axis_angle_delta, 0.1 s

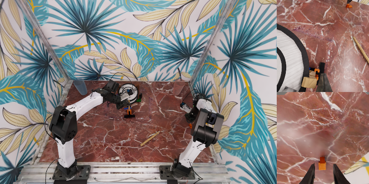R 321 -456 52, 2 -5 -100, 54 -84 6, 34. L 383 -12 157, 10 -71 -70, -97 -24 10, 0. Camera -110 -60 911, 63 -2 -78, 0 -100 2

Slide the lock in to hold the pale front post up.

right position: -1.6 -0.6 0.2; rotation: -0.05 0.86 0.50 6.8; gripper: 3.4
left position: 0.0 0.0 0.0
